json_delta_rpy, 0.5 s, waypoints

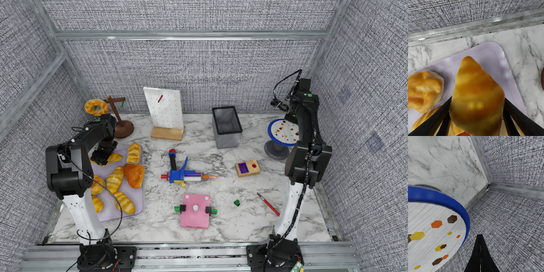R 539 -475 194, 49 -34 -81, 66 -46 59, 0. L 401 416 70, 6 42 -91, 98 -18 -2, 72. Camera -128 -44 878, 63 -1 -78, -1 -100 0

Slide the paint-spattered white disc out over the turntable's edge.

{"right": {"position": {"x": -0.2, "y": 0.5, "z": 0.1}, "rotation": {"roll": 0.7, "pitch": 0.0, "yaw": -0.5}}, "left": {"position": {"x": 4.2, "y": -0.8, "z": -28.0}, "rotation": {"roll": -0.1, "pitch": -1.6, "yaw": 1.1}, "grip": 0.35}}
